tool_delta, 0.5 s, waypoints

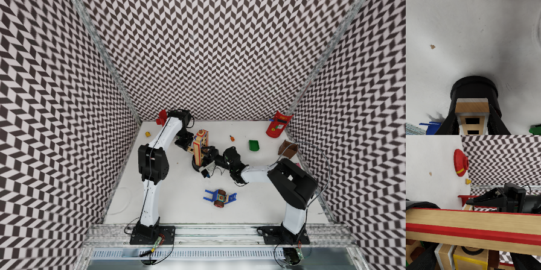R -9 668 405, -85 18 50, -17 -98 8, 85. L -98 687 459, 14 99 -6, 50 -2 86, 32. Camera 797, -1 78 63, 100 1 0

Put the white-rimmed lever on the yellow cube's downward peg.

R499494500502500501501 L497499507502493500468
